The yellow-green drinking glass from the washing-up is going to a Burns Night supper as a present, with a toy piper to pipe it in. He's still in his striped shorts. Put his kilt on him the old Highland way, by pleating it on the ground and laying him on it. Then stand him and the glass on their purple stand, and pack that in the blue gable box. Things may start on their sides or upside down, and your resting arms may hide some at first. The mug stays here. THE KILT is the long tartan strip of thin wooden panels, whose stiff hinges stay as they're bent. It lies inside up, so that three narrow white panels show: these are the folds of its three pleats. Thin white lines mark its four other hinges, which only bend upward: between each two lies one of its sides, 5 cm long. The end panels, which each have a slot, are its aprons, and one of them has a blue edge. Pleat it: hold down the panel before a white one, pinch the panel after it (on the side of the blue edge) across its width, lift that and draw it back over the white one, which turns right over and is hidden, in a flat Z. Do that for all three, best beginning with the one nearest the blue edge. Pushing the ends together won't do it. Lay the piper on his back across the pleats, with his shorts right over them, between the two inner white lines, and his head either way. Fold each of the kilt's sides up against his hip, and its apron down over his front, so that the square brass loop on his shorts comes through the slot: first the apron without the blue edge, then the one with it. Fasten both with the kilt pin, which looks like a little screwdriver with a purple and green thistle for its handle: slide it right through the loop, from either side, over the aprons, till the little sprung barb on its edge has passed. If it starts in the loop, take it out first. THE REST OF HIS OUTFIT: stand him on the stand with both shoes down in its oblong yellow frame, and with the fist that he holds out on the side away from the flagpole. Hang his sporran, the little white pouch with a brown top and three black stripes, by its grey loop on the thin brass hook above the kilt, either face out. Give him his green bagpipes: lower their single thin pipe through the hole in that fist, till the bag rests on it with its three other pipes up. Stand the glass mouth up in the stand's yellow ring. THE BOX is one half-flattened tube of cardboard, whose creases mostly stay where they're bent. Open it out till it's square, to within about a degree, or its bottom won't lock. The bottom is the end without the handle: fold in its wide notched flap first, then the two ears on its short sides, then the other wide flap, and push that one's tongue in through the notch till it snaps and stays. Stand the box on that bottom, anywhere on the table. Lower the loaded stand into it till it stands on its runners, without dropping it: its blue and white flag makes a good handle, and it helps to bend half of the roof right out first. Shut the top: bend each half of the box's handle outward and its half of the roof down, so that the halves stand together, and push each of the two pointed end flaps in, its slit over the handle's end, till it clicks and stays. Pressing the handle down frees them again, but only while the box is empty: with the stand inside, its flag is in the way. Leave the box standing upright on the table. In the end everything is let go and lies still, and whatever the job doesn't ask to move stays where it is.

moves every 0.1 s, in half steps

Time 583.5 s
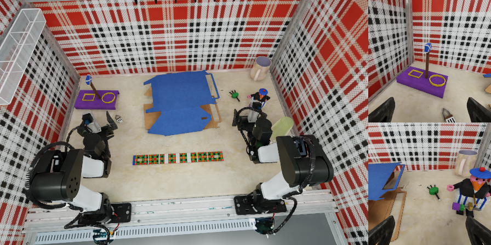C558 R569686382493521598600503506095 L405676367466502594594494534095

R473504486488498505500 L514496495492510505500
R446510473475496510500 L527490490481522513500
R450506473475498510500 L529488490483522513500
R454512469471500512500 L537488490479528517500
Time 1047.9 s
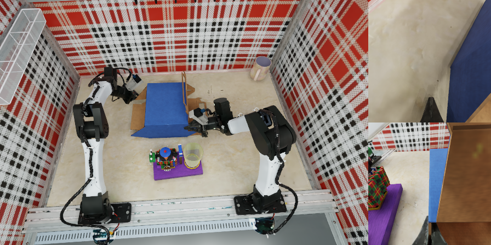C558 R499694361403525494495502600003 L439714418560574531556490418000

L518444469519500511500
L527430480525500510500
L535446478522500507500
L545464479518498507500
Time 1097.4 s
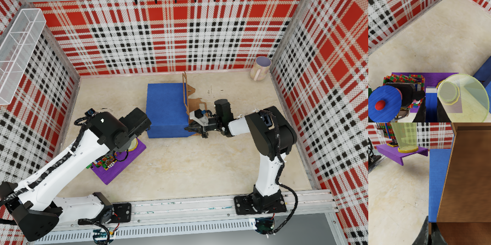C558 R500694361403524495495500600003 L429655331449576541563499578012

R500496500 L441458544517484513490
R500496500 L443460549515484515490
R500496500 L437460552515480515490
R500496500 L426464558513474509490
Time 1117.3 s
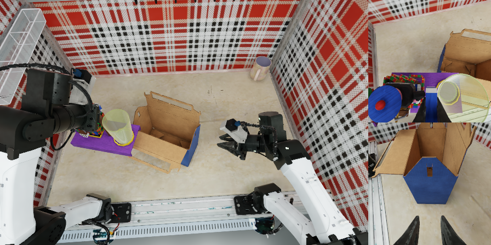C558 R531662330420552529536502593029 L437619332511577563598502481012

R498490506 L571502490498512500490
R498490504 L579502487498508498490
R498488504 L575502487498502498490
R498490504 L569500486498500500490
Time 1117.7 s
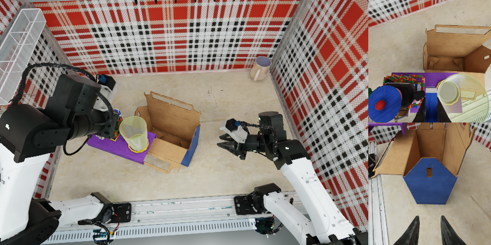C558 R531662330420552530536502593029 L452620328519578560594503467012

R498492504 L567498484500498500490
R498492504 L565498484500498500490
R500492504 L565500484500498502490
R500492504 L569496492502498498490
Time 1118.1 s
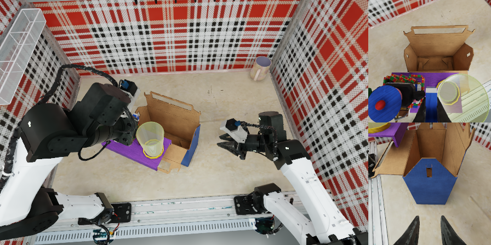C558 R531662330420552530536502593029 L466619324524578558591502459012

R498492504 L572492500504498496490
R498492502 L546492507504494496490
R498492504 L541494515502498496490
R500492504 L541496519500504498490
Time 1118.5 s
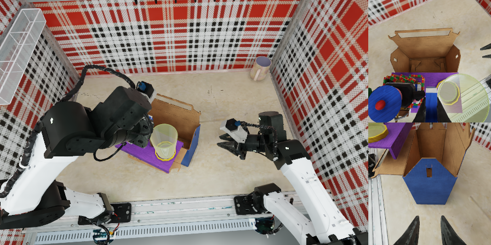C558 R531662330420552530536502593029 L474619323526578557590501457012

R498492504 L538496532502502498490
R498492504 L535498548502498496490
R498492502 L533500556
R500492504 L528496562
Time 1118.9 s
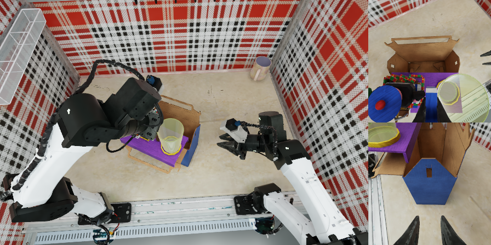C558 R531662330420551530536501593029 L479620329526578557591501458012

R500492504 L532492560
R500492504 L534492558502500494490
R498492502 L535494556502500494490
R498492502 L531496552502500494490
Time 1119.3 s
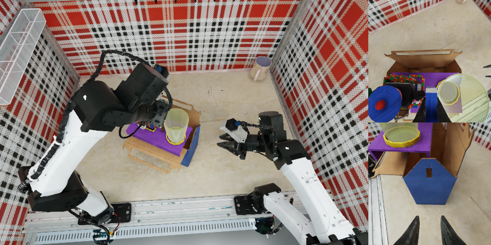C558 R531662330420551530536501593029 L483620338525578558591501459012

R498492502 L523494542502502494490
R498492502 L520492535502502494490
R498492502 L518490529502502494490
R500492502 L518490527502502494490
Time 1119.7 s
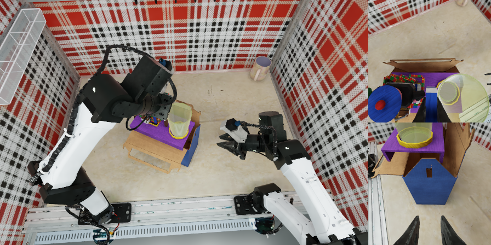C558 R531662330420551530536501593029 L485621343525577558591501459012

R500494504 L518494525
R500494504 L516494525
R498494502 L513494519
R498492502 L509492513
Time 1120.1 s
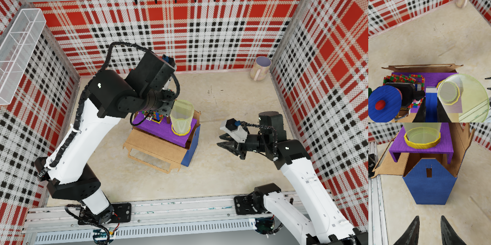C558 R531662330420551530536501593029 L486621346525577558591501459012

R498492502 L506494506
R498492502 L504498502500498498490
R498492502 L500504500498498500490
R500492502 L500506498
R500494504 L500504500
R500494504 L500504500
R498494502 L500504500
R498492502 L500504500
R498492502 L500504500
R500492502 L500504498
R500492502 L500504500
R498492502 L500504500
R498494502 L500504500
R498494502 L500504498
R500494504 L500504500
R498494502 L498504500
R498494502 L498504500
R498492502 L492508505500490498490
R500494504 L483510513504486498490
R500494504 L483506513504486496490
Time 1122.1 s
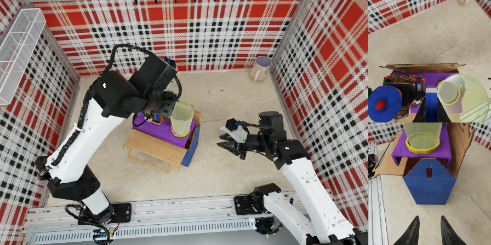C558 R531662330420551530536501593029 L486625347523579557592502460012

R500494504 L481494513510490495490
R498492502 L483480515516496493490
R498492502 L483480517517496491490
R498492502 L485482517516496493490
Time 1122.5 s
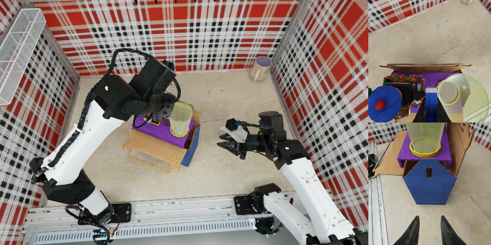C558 R531662330420551530536501593029 L485626348522578558592502462012

R500494502 L489482515514496493490
R500494502 L493480512512496495490
R498494502 L498480506508498493490
R498494502 L502480502506498492490
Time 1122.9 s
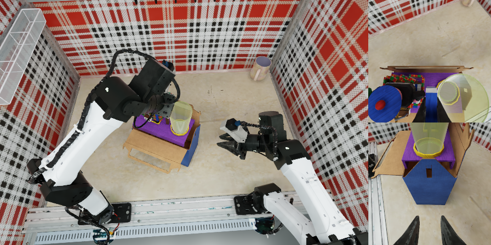C558 R531662330420551530536501593029 L485627349523577560592502462012

R498494502 L504484498502500492490
R500494502 L504486496502500492490
R500494502 L504486496502500492490
R500494502 L504486496502500492490
R498494502 L502486498502500492490
R498494502 L502486498502500492490
R500494502 L502486498502500494490
R500496502 L502486498502500494490
R500496502 L502484498502500494490
R498496502 L502486498502500494490
R498496502 L502484498502500494490
R498496502 L502486498502500494490
R500496502 L502484498502500494490
R500496502 L502484498502500494490
R500496502 L502486498502500494490
R498496500 L502484498502500494490
R500496500 L502484498505498488490
L502484498509496485490
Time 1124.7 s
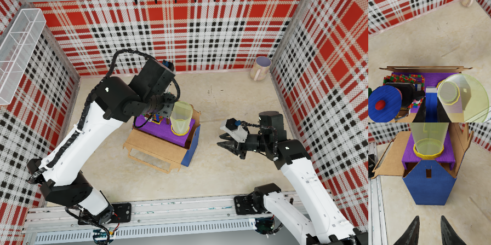C558 R531661330420551530536501593029 L485627349523577560592502462012

L502490498509498485490
L500492496509498487490
L502492500509498489490
L504494502509498489490
